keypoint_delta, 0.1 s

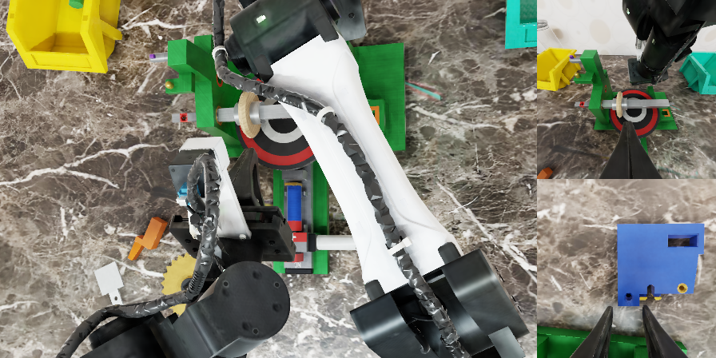R -154 663 246, -5 91 41, 99 1 12, 38. L -204 555 59, 1 47 88, 100 0 -1, 0. Camera 692, -31 95 8, 95 32 0

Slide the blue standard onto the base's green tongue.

R500501501495500500504500500
